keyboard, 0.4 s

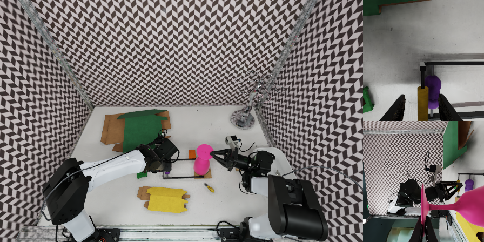R 128 611 320, -95 -2 30, -1 100 2, 5. L -97 742 331, 6 94 34, 100 -8 4, 43. Camera 797, -1 77 64, 100 1 0

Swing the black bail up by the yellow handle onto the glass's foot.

R> x5 L> w1 x1
